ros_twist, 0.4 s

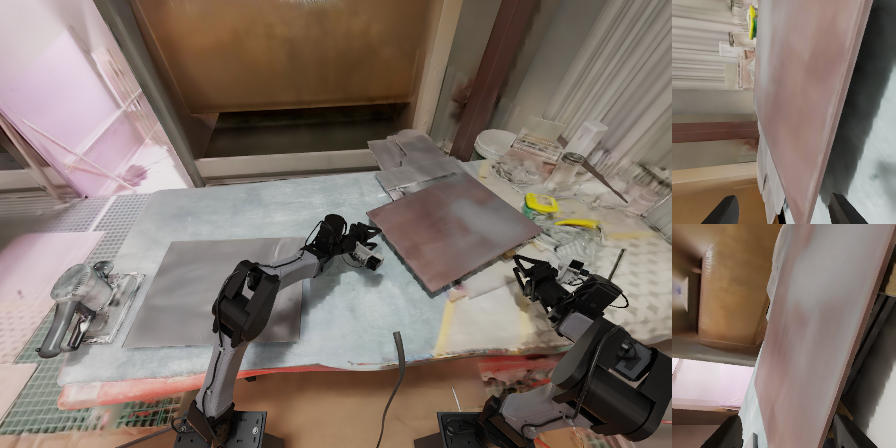R 371 -484 153, 94 25 -24, -14 -35 -93, 55. L 485 -89 137, 42 -86 -29, -25 20 -95, 55. Camera -54 19 825, 66 2 -75, 1 -100 -2

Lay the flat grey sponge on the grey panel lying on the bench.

right_twist: {linear: {x: -0.003, y: 0.002, z: -0.003}, angular: {x: 0.03, y: 0.02, z: 0.00}}
right_gripper: {position: 0.055}
left_twist: {linear: {x: 0.000, y: 0.000, z: 0.000}, angular: {x: 0.00, y: 0.00, z: 0.00}}
left_gripper: {position: 0.055}
